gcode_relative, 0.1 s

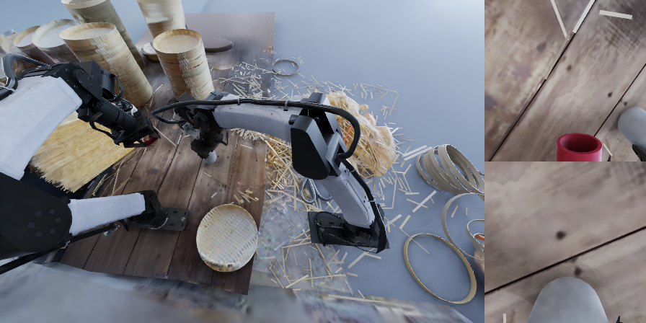R 244 180 66, 12 31 -94, 89 -45 -4, 53. L 219 341 156, 23 -11 -97, 50 -84 21, 50. Camera -75 3 564, 49 6 -87, 7 -100 -3

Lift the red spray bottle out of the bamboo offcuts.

T1 G91 G1 X-0.5 Y-1.0 Z-2.9 A0.0 B0.0 C0.0 S48.1
T2 G91 G1 X-1.4 Y3.8 Z1.2 A-2.0 B0.6 C3.2 S45.4
